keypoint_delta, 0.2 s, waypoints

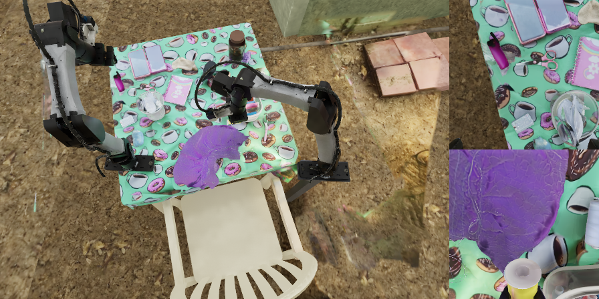R 34 881 466, -12 99 -4, -22 1 98, 16. L -427 696 601, 2 89 45, 100 -2 -2, 93. Camera 997, 0 93 36, 100 0 0

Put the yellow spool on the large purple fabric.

R469506475517503522523502495 L500500500
